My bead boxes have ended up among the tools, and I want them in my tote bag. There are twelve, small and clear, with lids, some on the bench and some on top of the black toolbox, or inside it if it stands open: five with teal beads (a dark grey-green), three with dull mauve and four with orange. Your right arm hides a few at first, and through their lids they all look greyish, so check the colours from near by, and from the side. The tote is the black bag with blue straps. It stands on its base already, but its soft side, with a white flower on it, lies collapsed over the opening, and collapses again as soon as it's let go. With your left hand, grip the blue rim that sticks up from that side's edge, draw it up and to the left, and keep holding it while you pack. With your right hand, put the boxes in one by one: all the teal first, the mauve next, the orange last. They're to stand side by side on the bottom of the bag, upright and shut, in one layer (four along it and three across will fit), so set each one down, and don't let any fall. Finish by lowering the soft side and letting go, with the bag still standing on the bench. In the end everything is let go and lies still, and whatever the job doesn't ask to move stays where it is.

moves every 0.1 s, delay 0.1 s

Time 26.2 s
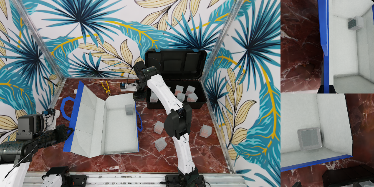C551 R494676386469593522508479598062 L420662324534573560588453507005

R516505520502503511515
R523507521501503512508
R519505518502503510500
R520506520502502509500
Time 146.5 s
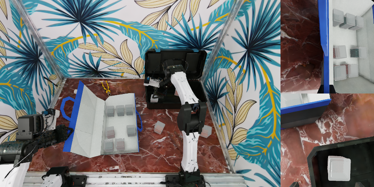C551 R522681395455588516518491598067 L420662323534573560588453507005

R513514516493501503500
R506516507492500503500
R502516498491500503500
R500514495491500503500
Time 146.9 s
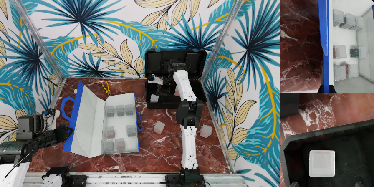C551 R528688403455588514521495598067 L420662323534573560588453507005

R499512496492500503500
R499510497493500502500
R499508496494500502500
R499507495494500502500
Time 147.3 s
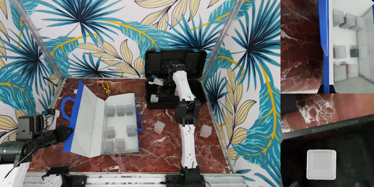C551 R528692404455589510521500598067 L420662323534573560588453507005

R500506495494501502500
R500506497495501502500
R500507496495501502500
R499504494495501502500
